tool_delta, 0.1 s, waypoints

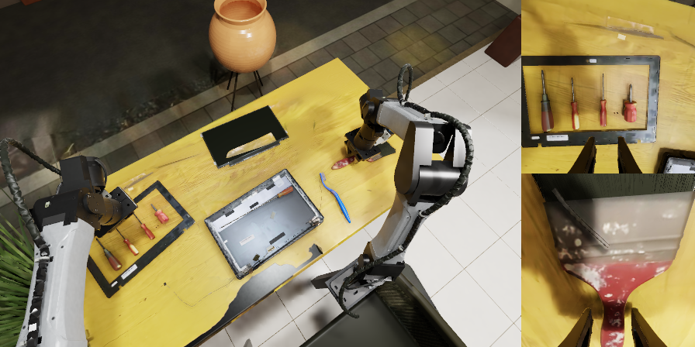R 306 773 409, -1 100 -1, 45 -1 -89, 38. L -347 647 182, -17 96 24, 71 -5 70, 22. Camera 792, 0 91 41, 100 0 0

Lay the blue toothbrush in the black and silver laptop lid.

R500501506499500501501 L500500500500500500501
